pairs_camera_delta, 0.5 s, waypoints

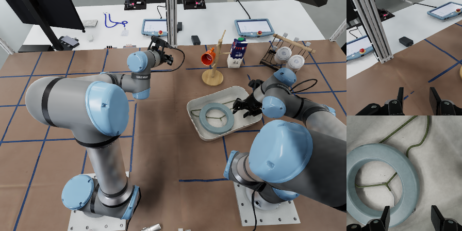R 340 -9 967, -26 44 86, 94 33 11, 58. L -35 -319 996, 34 -37 86, 86 49 -13, 38. Camera 940, -2 -51 -86

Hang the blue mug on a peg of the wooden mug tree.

R: position x=+123 y=-97 z=+45 rotation rx=-14.2 ry=+11.1 rz=+31.2 grip=+1 | L: position x=+1 y=-1 z=+0 grip=-1
